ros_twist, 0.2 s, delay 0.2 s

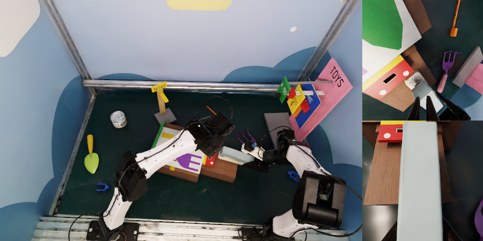R 290 -238 89, 17 68 -71, 97 -26 -2, 44. L 323 -99 165, 33 -32 -88, 64 -61 47, 10. Camera -100 17 963, 56 4 -83, 4 -100 -1

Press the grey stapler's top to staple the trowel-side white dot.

right_twist: {linear: {x: 0.006, y: 0.017, z: 0.015}, angular: {x: -0.01, y: -0.05, z: -0.01}}
right_gripper: {position: 0.031}
left_twist: {linear: {x: 0.000, y: 0.000, z: 0.000}, angular: {x: 0.00, y: 0.00, z: 0.00}}
left_gripper: {position: 0.010}
